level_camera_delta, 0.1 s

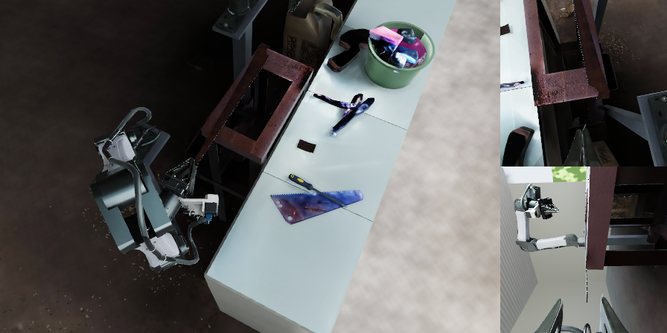R -134 832 423, 45 0 89, -2 100 1, 34. L 120 698 832, -36 82 -45, -79 -1 61, 0. Camera 876, 1 89 45, 100 -1 0

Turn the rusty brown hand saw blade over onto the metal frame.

R518504534500500498499 L500500500500500500500
